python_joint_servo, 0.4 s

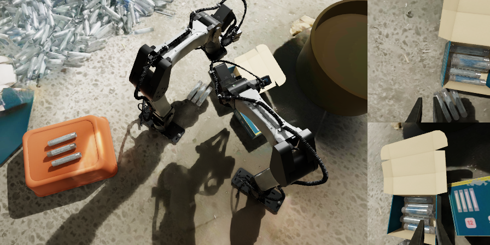R joints 62 93 70 -51 42 94, 257 17 150, 69 -13 -71, -48 -81 -32, 15. L joints -6 84 71 -58 2 19, 319 189 148, 31 -7 -95, -42 -90 -7, 15. Camera -217 -36 983, 27 19 -95, 58 -82 0
right.servo_j([1.082, 1.615, 1.230, -0.897, 0.733, 1.634])
right.gripper.move(0.015)
left.servo_j([-0.105, 1.469, 1.235, -1.014, 0.041, 0.338])
left.gripper.move(0.015)

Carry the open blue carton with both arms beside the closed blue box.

right.servo_j([1.089, 1.613, 1.234, -0.914, 0.743, 1.616])
left.servo_j([-0.112, 1.475, 1.240, -1.028, 0.028, 0.358])
